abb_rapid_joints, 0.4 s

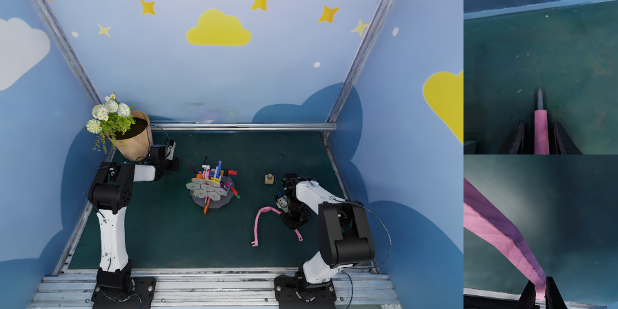R joints 6 91 50 -60 7 -20, 205 -305 43, -17 -14 -98, 44 -90 5, 8. L joints -7 130 75 15 4 3, 559 230 16, 76 -16 -63, -20 -98 1, 33. Camera -122 -54 889, 63 0 -77, 0 -100 0
T_ROB_R: MoveAbsJ [5.6,91.3,50.0,-59.8,7.1,-19.9], vmax, fine, tool0;
T_ROB_R: g_MoveTo 8.4;
T_ROB_L: MoveAbsJ [-6.5,129.7,74.8,14.9,3.8,2.8], vmax, fine, tool0;
T_ROB_L: g_MoveTo 32.6;

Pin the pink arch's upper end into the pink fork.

T_ROB_R: g_MoveTo 0.0;
T_ROB_L: MoveAbsJ [-6.9,129.7,74.9,14.7,3.4,2.6], vmax, fine, tool0;
T_ROB_L: g_MoveTo 0.0;
